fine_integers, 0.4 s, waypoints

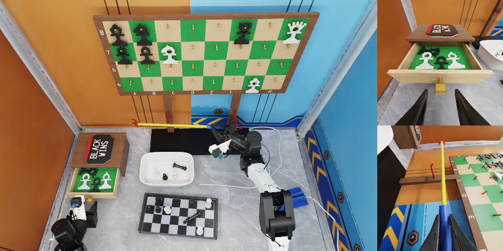R 615 -105 229, 55 83 7, 1 -9 100, 18. L 332 401 84, 92 1 -39, 1 -100 0, 49. Camera 4 -18 1129, 57 1 -82, 1 -100 -1
61496,-10464,22938,5957,18209,19824,1800,33153,40130,8376,-26133,-165,-17385,4941

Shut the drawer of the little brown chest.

61496,-10464,22338,6052,18278,19825,0,39153,40209,8376,-26115,-157,-17342,4958
